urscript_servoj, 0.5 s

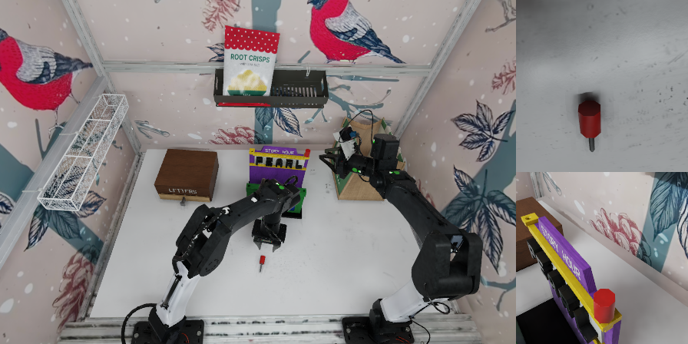R joints 2 92 74 -8 -43 -19, 458 -176 284, 63 71 -31, 75 -66 0, 29. L joints -49 123 103 -81 8 -34, 234 14 83, -24 5 -97, -22 -98 0, 38. Camera -128 72 919, 63 -3 -78, -2 -100 2
servoj([0.0386, 1.6044, 1.2959, -0.1335, -0.7542, -0.3252]) # right
rq_move(175) # right
servoj([-0.8495, 2.1487, 1.8011, -1.4067, 0.1316, -0.5981]) # left
rq_move(150) # left

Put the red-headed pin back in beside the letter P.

rq_move(173) # right
servoj([-0.8410, 2.1549, 1.8066, -1.4777, 0.1590, -0.5845]) # left
rq_move(148) # left
